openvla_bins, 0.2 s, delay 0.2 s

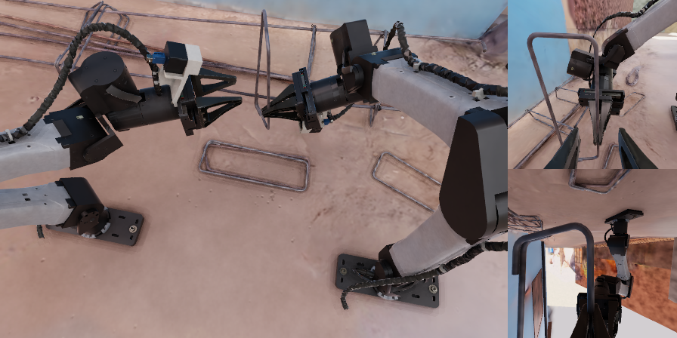R 27 -109 617, -94 23 27, 12 92 -37, 5. L -36 -128 532, 97 -21 11, 24 90 -36, 39. Camera 713, 0 -39 -92

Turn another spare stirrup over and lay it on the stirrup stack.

128 128 128 128 128 128 0 144 125 131 128 127 125 108
